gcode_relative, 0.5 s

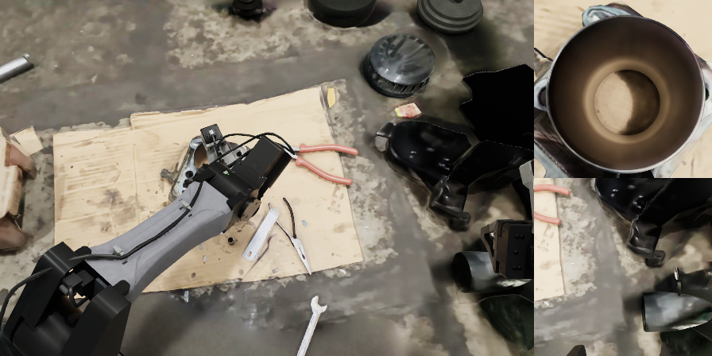R 249 -329 266, 51 6 -86, 9 -100 -2, 49. L 365 95 93, 49 27 -83, 47 -88 -2, 12. Camera 60 -12 821, 40 3 -91, 8 -100 0

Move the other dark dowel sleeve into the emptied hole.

T1 G91 G1 X0.0 Y0.0 Z0.0 A0.0 B0.0 C0.0 S50.0
T2 G91 G1 X0.3 Y-0.4 Z-0.1 A-0.2 B0.4 C-0.4 S26.2
